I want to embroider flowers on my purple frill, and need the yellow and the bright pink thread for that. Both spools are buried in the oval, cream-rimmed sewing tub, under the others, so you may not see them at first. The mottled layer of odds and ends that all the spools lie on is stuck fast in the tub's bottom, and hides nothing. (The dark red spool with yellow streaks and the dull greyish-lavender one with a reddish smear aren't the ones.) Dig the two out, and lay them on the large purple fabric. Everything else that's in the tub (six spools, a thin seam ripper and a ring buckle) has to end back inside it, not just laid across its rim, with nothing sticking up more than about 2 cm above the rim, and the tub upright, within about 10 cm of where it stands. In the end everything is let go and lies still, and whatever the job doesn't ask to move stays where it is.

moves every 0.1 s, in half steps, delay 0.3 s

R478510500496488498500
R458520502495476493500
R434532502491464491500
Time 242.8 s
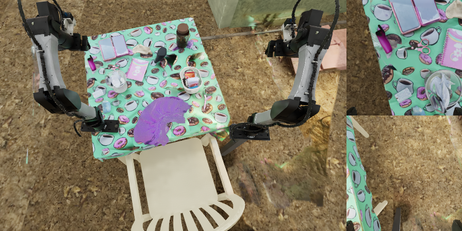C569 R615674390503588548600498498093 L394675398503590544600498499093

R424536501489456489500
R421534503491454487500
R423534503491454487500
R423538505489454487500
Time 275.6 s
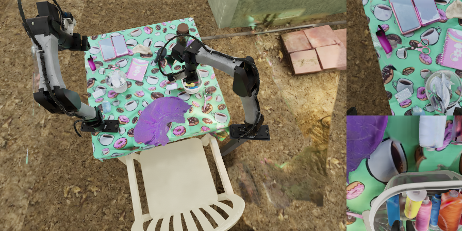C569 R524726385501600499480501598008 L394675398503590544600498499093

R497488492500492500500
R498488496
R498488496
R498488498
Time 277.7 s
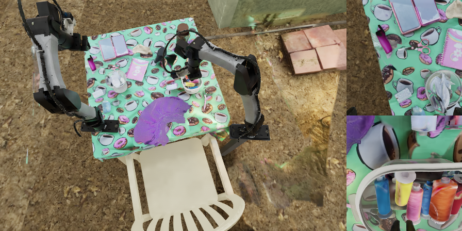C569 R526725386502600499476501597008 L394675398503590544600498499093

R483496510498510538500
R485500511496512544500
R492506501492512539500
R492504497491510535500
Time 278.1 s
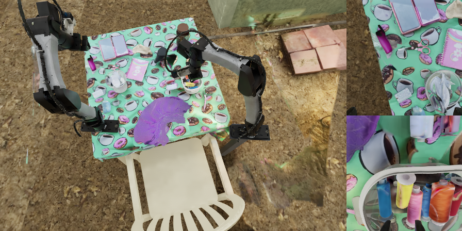C569 R524723386490600500478497598024 L394675398503590544600498499093

R490502497491510531500
R490504497492508525500
R492504499492506517500
R492502503495504514500
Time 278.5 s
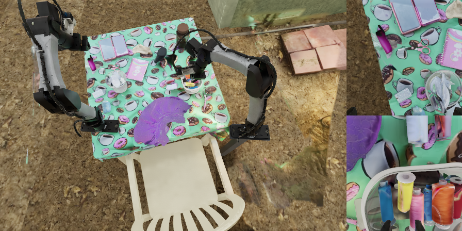C569 R526724385477597498483498598024 L394675398503590544600498499093

R494504503497504510500
R498504504497504508500
R500506502497504506500
R500504504498504504500
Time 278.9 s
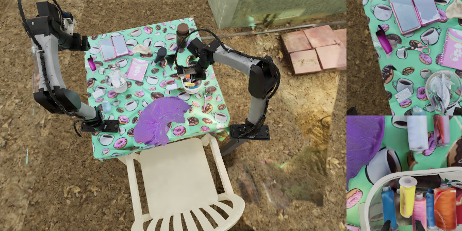C569 R525724384470595496484499599024 L394675398503590544600498499093

hold
hold
hold
hold
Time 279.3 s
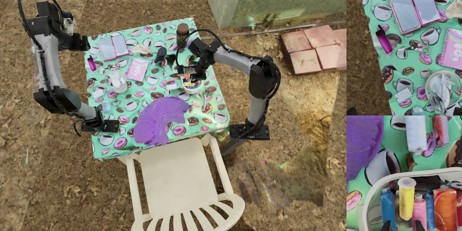C569 R525724385468595495486500599024 L394675398503590544600498499093

hold
R496518504
R491532507502502500500
R489534507
R487538507
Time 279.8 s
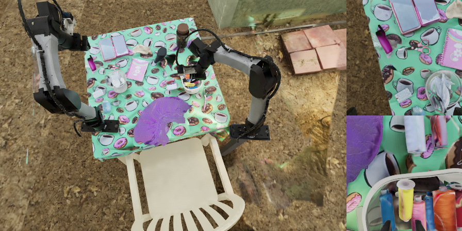C569 R524724385467594495486500599024 L394675398503590544600498499093

R485536507
R487540505
R490540501
R492542499
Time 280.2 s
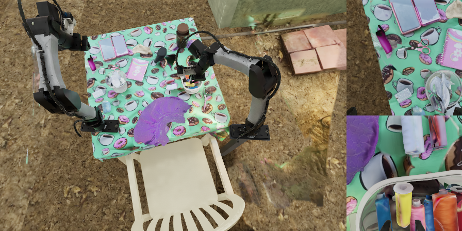C569 R524727386466594497488499599024 L394675398503590544600498499093

R492542497496500496500
R490542495497498494500
R491544493495498493500
R491542493495498493500
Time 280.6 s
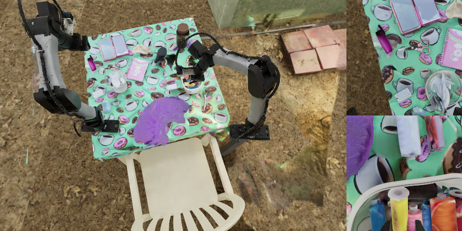C569 R523730387465594498489498599024 L394675398503590544600498499093

R493536493497498494500
R495530493497498494500
R495526493497498494500
R497526494497498494500
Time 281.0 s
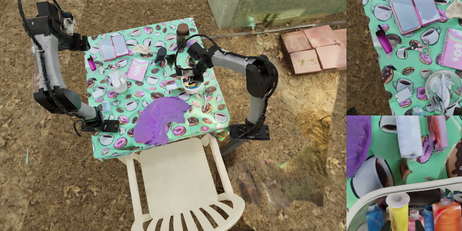C569 R522732386465594497489499599024 L394675398503590544600498499093

R497526494497498494500
R497526494497498494500
R498522496
R500512500
R500502504
